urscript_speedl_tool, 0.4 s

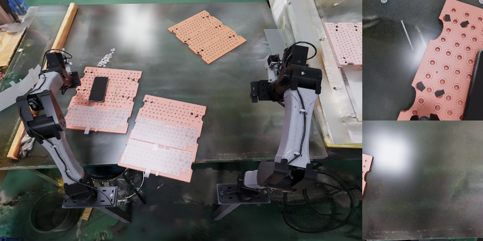R 302 626 475, 0 88 47, 100 0 1, 92. L -517 833 700, -18 81 56, 96 2 28, 11. Camera 932, 1 86 51, 100 -1 0

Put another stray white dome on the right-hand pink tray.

speedl(in_tool([0.000, 0.000, 0.000, 0.00, 0.00, 0.00]), a=5) # right
rq_move(0) # right
speedl(in_tool([-0.008, 0.113, -0.043, -0.11, -0.02, 0.17]), a=5) # left
rq_move(234) # left
